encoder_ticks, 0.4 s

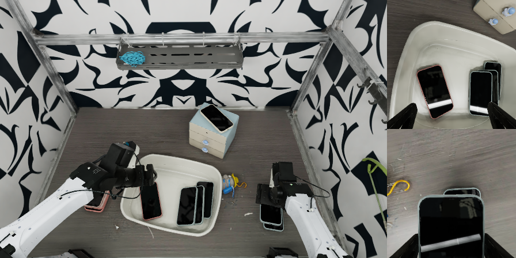R joints -4 64 39 -45 4 9, 234 -331 84, 32 -9 -94, -22 -98 2, 74. L joints -31 74 59 -42 4 -33, 279 129 166, 42 -33 -85, -5 -94 34, 90. Camera -95 -42 910, 62 -1 -78, -1 -100 0
2007,2779,2487,1542,2096,2145,74,1693,2888,2715,1569,2097,1678,90

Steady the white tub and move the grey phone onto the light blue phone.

1909,2797,2422,1700,2035,2028,34,1556,2955,2654,1576,1874,1437,91
